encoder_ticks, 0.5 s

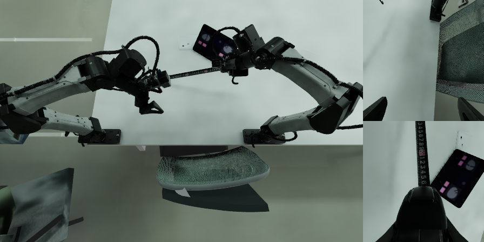R joints 40 77 72 -57 6 -59, 262 -207 211, 43 22 -87, 89 6 45, 43. L joints -65 72 72 -53 22 7, 79 83 255, -10 -66 -74, -97 -10 22, 93. Camera -205 2 856, 32 0 -95, 0 -100 0
2501,2926,2870,1403,2116,1382,43,1307,2867,2867,1443,2295,2128,93

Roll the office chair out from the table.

2561,2906,2911,1305,2089,1471,0,1125,2826,2948,1369,2137,1972,94
